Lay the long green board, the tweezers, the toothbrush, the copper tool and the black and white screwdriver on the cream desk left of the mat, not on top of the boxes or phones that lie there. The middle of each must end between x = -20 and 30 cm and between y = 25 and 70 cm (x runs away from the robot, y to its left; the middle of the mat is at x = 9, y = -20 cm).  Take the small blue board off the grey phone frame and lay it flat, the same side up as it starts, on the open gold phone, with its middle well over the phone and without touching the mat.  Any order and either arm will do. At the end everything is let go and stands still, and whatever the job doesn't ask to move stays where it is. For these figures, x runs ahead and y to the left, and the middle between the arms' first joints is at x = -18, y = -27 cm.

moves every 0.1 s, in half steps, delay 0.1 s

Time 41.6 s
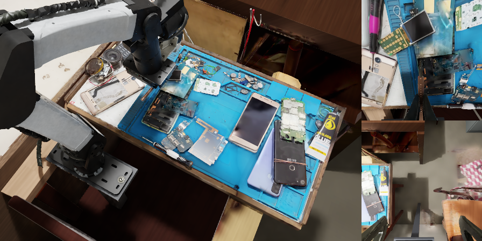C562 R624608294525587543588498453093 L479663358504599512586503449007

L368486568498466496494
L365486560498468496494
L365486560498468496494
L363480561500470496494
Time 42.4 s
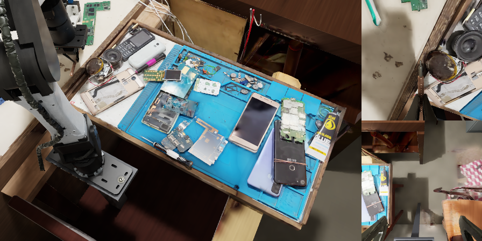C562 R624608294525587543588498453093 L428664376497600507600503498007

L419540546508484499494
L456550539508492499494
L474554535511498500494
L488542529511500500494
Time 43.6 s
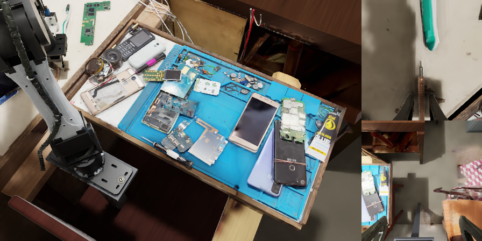C562 R624608294525587543588498453093 L413679382496600508600503509023

L508496508
L508496508
L505496507
L505496507
L502496506
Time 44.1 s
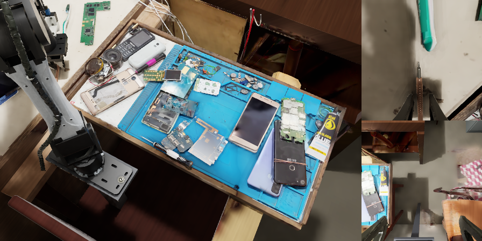C562 R624608294525587543588498453093 L414679383498600508600502509023

L502496504
L499496503
L498496501
L498496501
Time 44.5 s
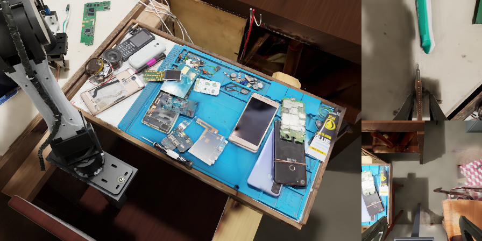C562 R624608294525587543588498453093 L414679383498600509600501508023

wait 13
L501476502
L503452501
L526414500503522501500
L553388497503542501500
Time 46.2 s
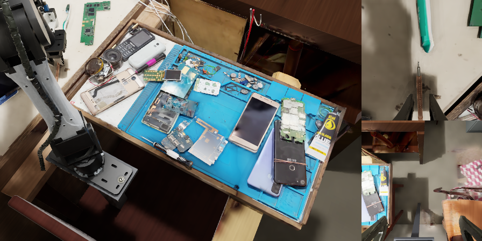C562 R624608294525587543588498453093 L414675384498600509600501508023

L612412482500568500500
L654448468495584498500
L674488445489594496507
L671512426488596497507
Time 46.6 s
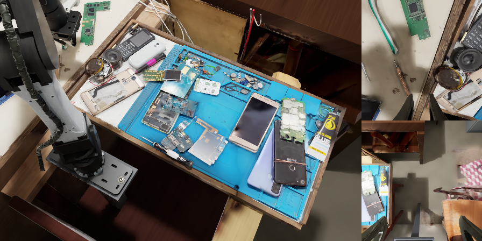C562 R624608294525587543588498453093 L431660385499599516597505474025

L655516416490596498505
L646512415492596497500
L635510409495596498500
L627512402495596498500
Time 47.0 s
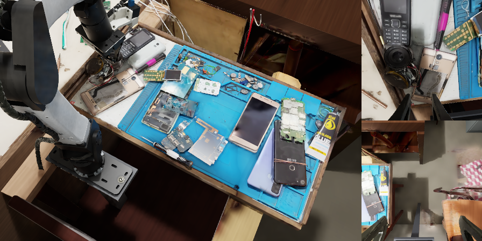C562 R624608294525587543588498453093 L457660374505599511570504429031

L618514384495596498500
L610512376495596498500
L597514362493596499500
L587516354493594499500
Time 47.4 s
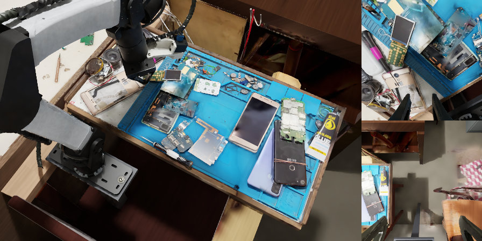C562 R624608294525587543588498453093 L478660357511599508523505403031

L567522343491588499500
L554526337492584501500
L533536355492568501500
L521546376493554503500
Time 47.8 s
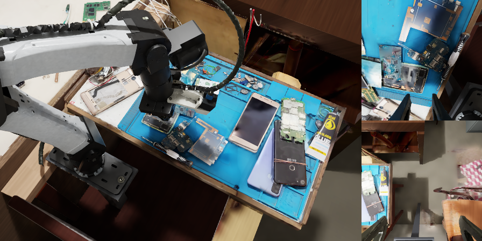C562 R624608294525587543588498453093 L491661333513599500470504405031

L508556418494532502500
L509560450496520500500
L508546477497508497500
L508530488
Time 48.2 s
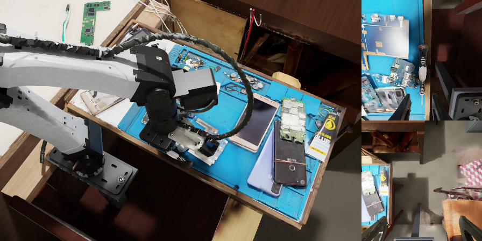C562 R624608294525587543588498453093 L492668320510599496449502414031

L508518492
L503514492
L499516492
L496516491
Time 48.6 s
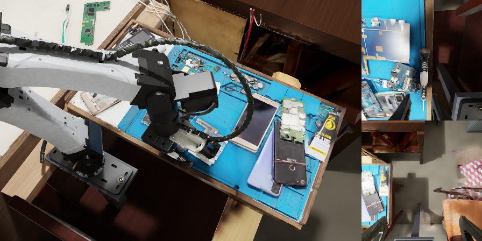C562 R624608294525587543588498453093 L493669320512599497449504414031

L496514491
L499508494
L500504496
hold
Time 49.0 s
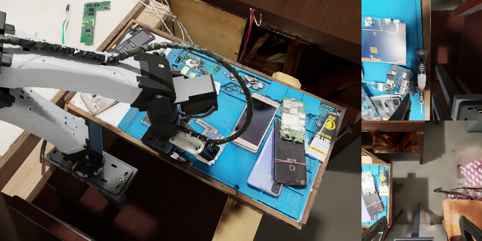C562 R624608294525587543588498453093 L493671319512599495449502414031

hold
hold
hold
L496514502
L496526502501502502500
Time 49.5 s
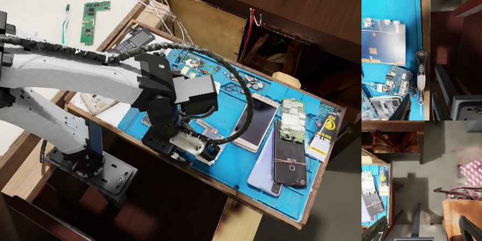C562 R624608294525587543588498453093 L493671319512599495449502414031

L496538502501504502500
L503542503
L509534505500504496500
L511526504502504495500
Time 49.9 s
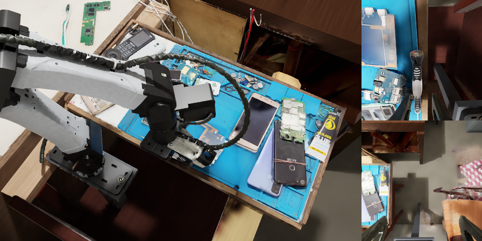C562 R624608294525587543588498453093 L491677318509599494449499414031

L513514505501504493500
L511508504502504495500
L509504505
L506502504
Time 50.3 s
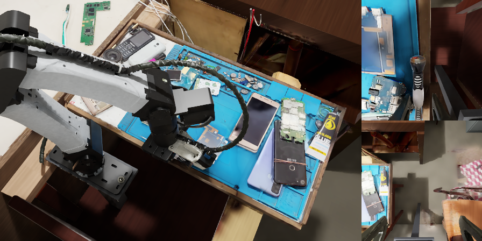C562 R624608294525587543588498453093 L492680318511599494449501414031

L503502503
hold
hold
L499500503500504500476
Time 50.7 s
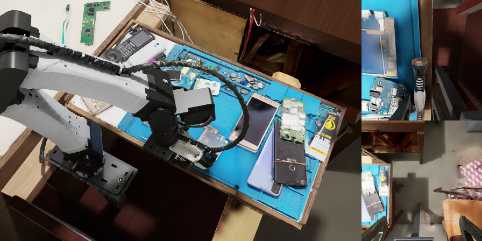C562 R624608294525587543588498453093 L493680318511599495449501414031

L499500503500504500476
L499500503500502500488
L500500500500502500494
L500500500500500500494
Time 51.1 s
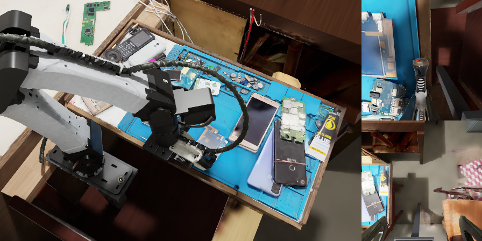C562 R624608294525587543588498453093 L493680318511599495447501415013

L500500500500500500494
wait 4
L499480503
L499460503
L497420523500488500490
L497384545501474497490
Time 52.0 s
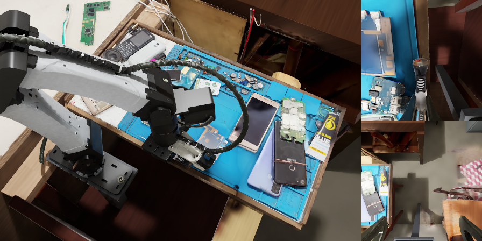C562 R624608294525587543588498453093 L492679319510599494447501415013

L481388593502456499490
L458414625500446504490
L428456642496436511490
L421480641496436511490
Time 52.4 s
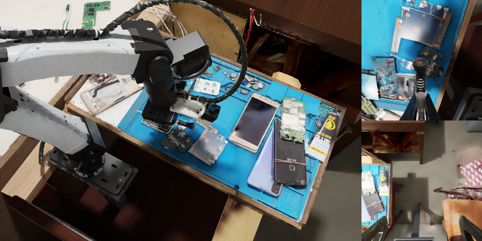C562 R624608294525587543588498453093 L491663336515599500473504404013

L415490637495436509490
L415488637497432503490
L406486636501428502490
L398486633503426501490
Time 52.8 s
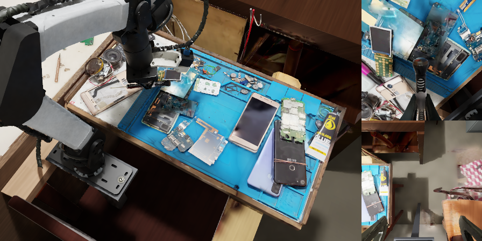C562 R624608294525587543588498453093 L476663359510599501515500401013

L389488626503422503490
L381488623503420503490
L371488614503416503490
L365488611504412505490
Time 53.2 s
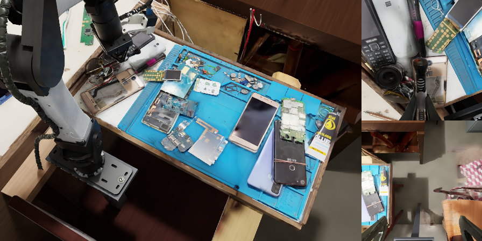C562 R624608294525587543588498453093 L457663379508600504555499417013

L356488601502412506490
L354490596501412506490
L347490585500414504490
L343492574497416503490
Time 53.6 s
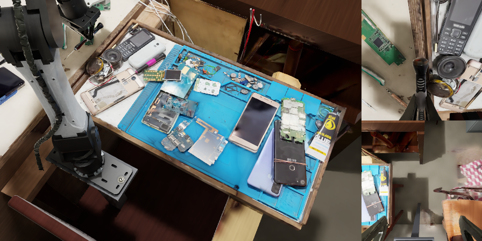C562 R624608294525587543588498453093 L434663396504600508586501449013

L346496558494420502490
L349500548494426502490
L382530529492436501490
L412556518492446501490
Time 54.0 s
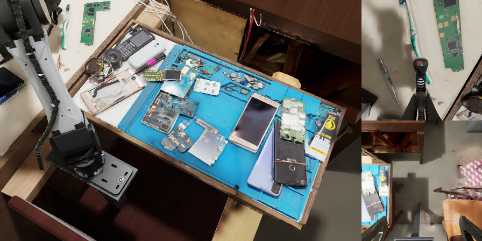C562 R624608294525587543588498453093 L408664408500600510599501487013

L452572505492462501490
L468574507496474502490
L481556511502484504490
L484546509502490504490
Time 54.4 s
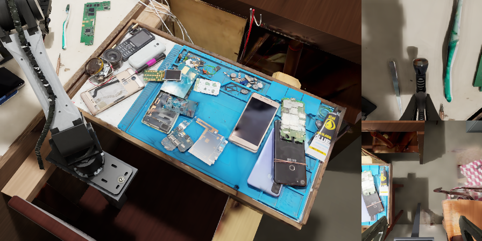C562 R624608294525587543588498453093 L401674409501600505600499504013

L485530506502492504490
L486520504502492504490
L487512501500492504515
L488510498499492503515
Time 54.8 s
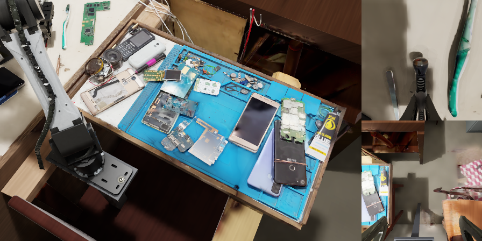C562 R624608294525587543588498453093 L401678410500600506600500505014

L488508498499494503513
L490508498497494503500
L489508496497494503500
L491506495496494502500
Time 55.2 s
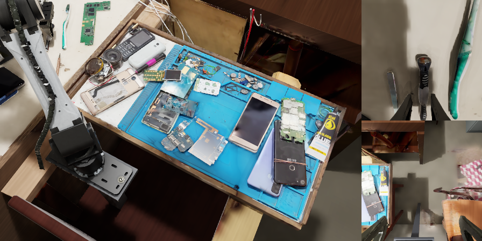C562 R624608294525587543588498453093 L401679410499600507600500506028

L494506496
L497502497
hold
hold
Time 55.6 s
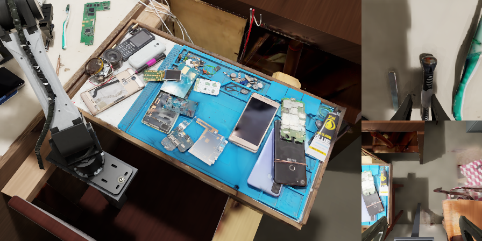C562 R624608294525587543588498453093 L400680409499600505600501509028

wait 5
L499496503
L499496503
L500496504
L500498504
hold
